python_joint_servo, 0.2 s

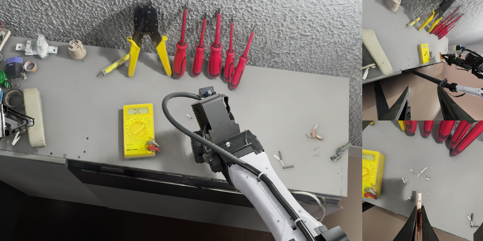R joints 35 110 78 -35 5 11, 371 -63 70, 37 17 -91, 40 -91 -1, 7. L joints 24 84 69 -69 48 9, 292 304 193, 37 -64 -67, 6 -70 71, 50. Camera 76 -56 1023, 32 6 -94, 19 -98 0
right.servo_j([0.611, 1.914, 1.357, -0.609, 0.081, 0.185])
right.gripper.move(0.007)
left.servo_j([0.421, 1.463, 1.205, -1.206, 0.844, 0.161])
left.gripper.move(0.050)

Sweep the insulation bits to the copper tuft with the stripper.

right.servo_j([0.610, 1.915, 1.354, -0.611, 0.082, 0.183])
right.gripper.move(0.000)
left.servo_j([0.422, 1.463, 1.205, -1.206, 0.845, 0.161])
